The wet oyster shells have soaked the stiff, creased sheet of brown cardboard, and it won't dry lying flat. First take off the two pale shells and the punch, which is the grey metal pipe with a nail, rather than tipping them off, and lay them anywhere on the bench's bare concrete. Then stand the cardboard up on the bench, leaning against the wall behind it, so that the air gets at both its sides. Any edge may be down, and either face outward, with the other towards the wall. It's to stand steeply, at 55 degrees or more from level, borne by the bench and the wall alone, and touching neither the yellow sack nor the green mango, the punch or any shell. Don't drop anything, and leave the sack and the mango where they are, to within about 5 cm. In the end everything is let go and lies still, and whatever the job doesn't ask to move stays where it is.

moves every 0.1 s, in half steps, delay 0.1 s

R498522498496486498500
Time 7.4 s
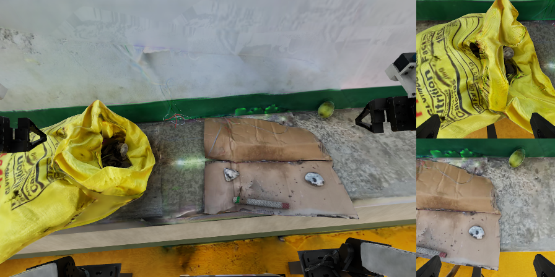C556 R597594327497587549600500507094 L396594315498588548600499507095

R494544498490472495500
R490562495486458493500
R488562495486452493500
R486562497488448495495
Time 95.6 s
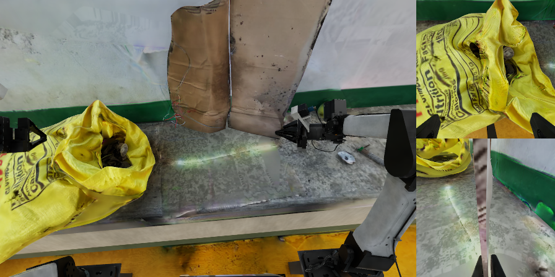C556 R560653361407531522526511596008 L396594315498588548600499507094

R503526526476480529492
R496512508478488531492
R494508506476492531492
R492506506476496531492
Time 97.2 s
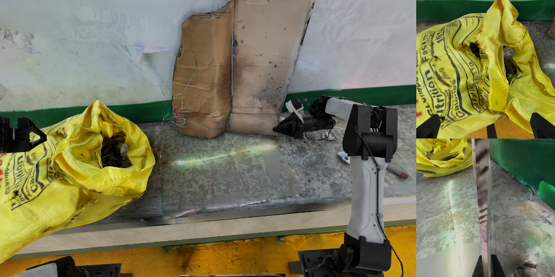C556 R563666372404527503513533594008 L396594315498588548600499507094

R492526498488502507492
R492526498490502507492
R492526496490502507492
R492524496490502507492
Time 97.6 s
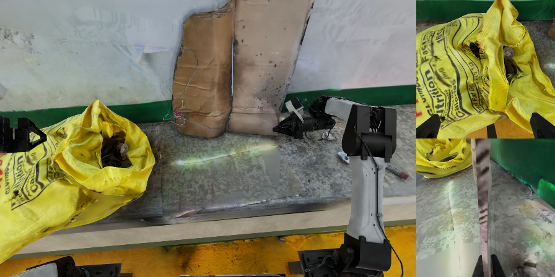C556 R563666373404527503513535593008 L396594315498588548600499507094

R492524496492502508492
R492524496492502506492
R492524496492502506492
R492524496492502508492
R492524496492502508492
R492524496492502508492
R492524496492502508492
R492524496492502506492
R492524496492502508492
R492524496492502508492
R492524496492502508492
R492524496492502508492
R492524496492502508492
R494520496492502506492
R494516496494502504492
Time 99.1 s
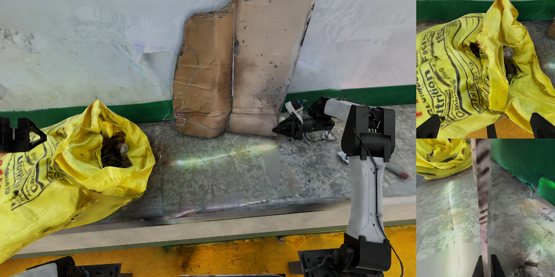C556 R563667373403526503513536592008 L396594315498588548600499507094

R494516496494502504492
R494516496494502504492
R494514496496500504492
R494514496496500504492
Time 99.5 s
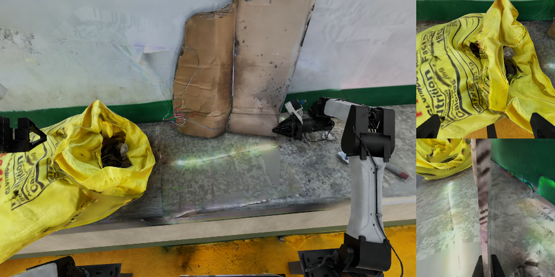C556 R563668373403526503513537592008 L396594315498588548600499507094

R494514496496500504492
R494514498490502503492
R494516500488502505492
R494514500488502505514
R494514500488500503500
R494512496490502505500
R492508496490502507490
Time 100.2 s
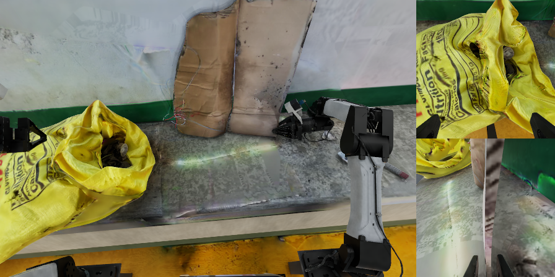C556 R563669373404527503513537592020 L396594315498588548600499507094

R492506494490502507490
R492506494490502507494
R492506494490502507500
R492504494490502507500
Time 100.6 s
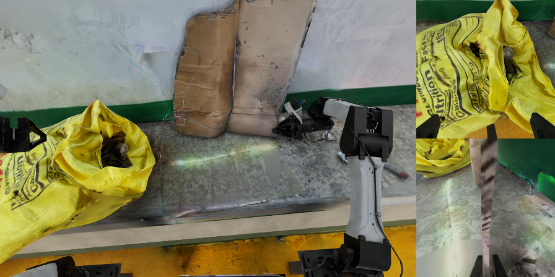C556 R563669373404528503513537592011 L396594315498588548600499507094

R492504496490502509500
R492504496490502509512
R492504496490502509512
R492504496491502510507
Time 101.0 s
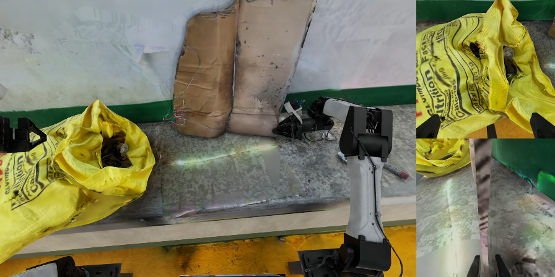C556 R563669373404528502513538591019 L396594315498588548600499507094

R492502496492504508500
R492502496494504508500
R492502496494504508500
R516488495496508508500
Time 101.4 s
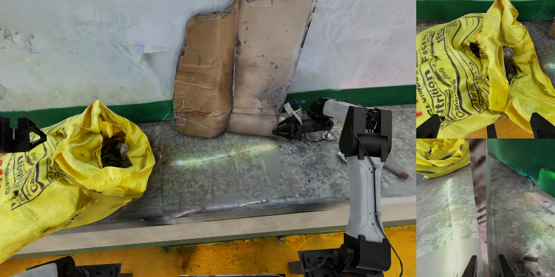C556 R563670373404528502513540591022 L396594315498588548600499507094

R540476494496514508500
R557464489496518508500
R571446490500522508500
R571416482504530506513
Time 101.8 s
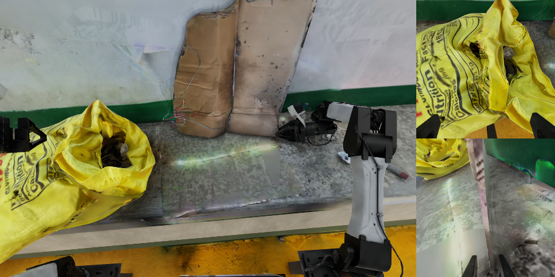C556 R568671370404527506517543588022 L396594315498588548600499507094

R566396469506534506513
R556380463508538506519
R555376473512540507513
R555380473512542507519
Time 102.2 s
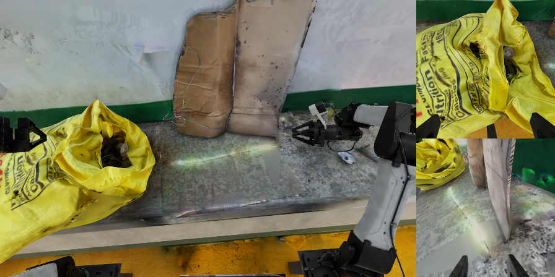C556 R579658362407529521533544584044 L396594315498588548600499507094

R556386471510542509513
R537416486507530510506
R518446501507516512500
R501474510505506512500
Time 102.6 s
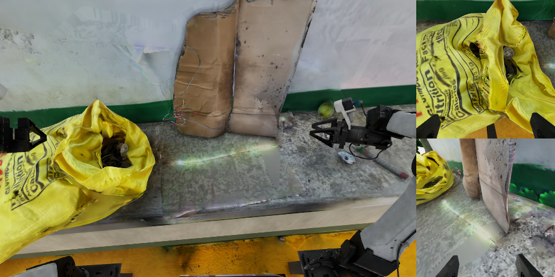C556 R588644357414530540550540577059 L396594315498588548600499507094

R492488504501500514500
R492488500501500514500
R490486499501500514500
R490486499501500514500
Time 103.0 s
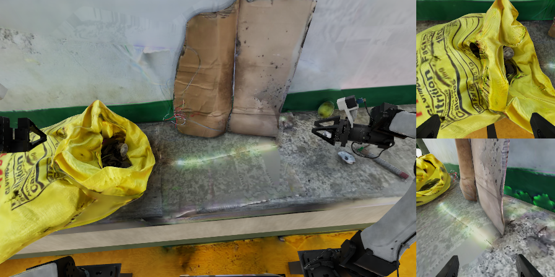C556 R589643358414530542551540576059 L396594315498588548600499507094

R490486499503498514500
R490488497503498512500
R490488497503498512500
R490486497503498512500
R490486497503498512500
R490486497503498512500
R490486497503498512500
R490488497503498512500
R490488497503498512500
R490488499503498512500
R490488499503498512500
R490488497503498512500
R492488498503498512500
R492488498503498512500
R492488500503498512500
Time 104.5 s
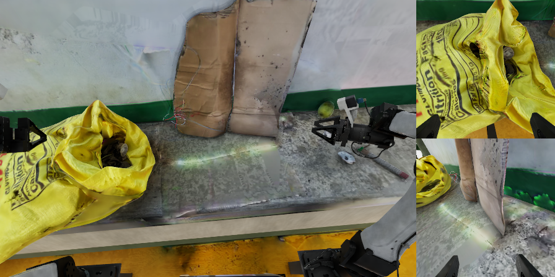C556 R589643358414530542551541576059 L396594315498588548600499507094

R492488500503498512500
R492488500503498510500
R492490500503498510500
R492490500503500510500
R492490502503500510500
R492490500503498510500
R492488500503498510500
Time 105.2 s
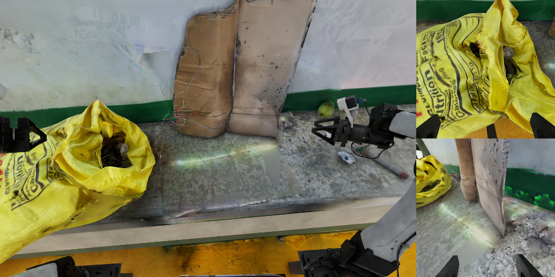C556 R589643358414529542551541576059 L396594315498588548600499507094

R492488500503498512500
R492488500503498510500
R492488500503498510500
R492488502503498510500
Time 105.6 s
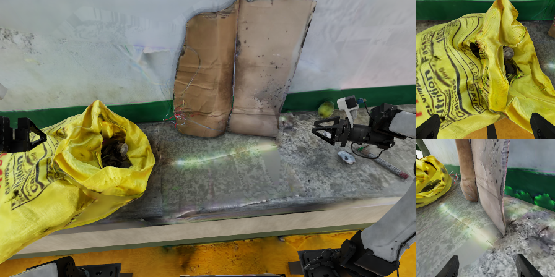C556 R589643358414529542551541576059 L396594315498588548600499507094

R492488502503498510500
R492488502503498510500
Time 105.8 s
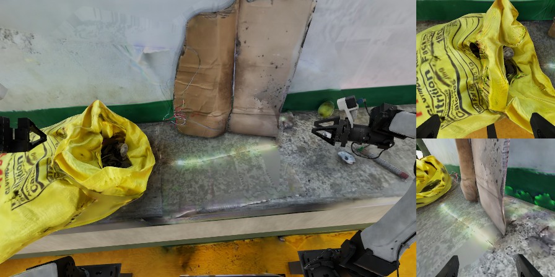C556 R589643358414529542551541576059 L396594315498588548600499507094

done
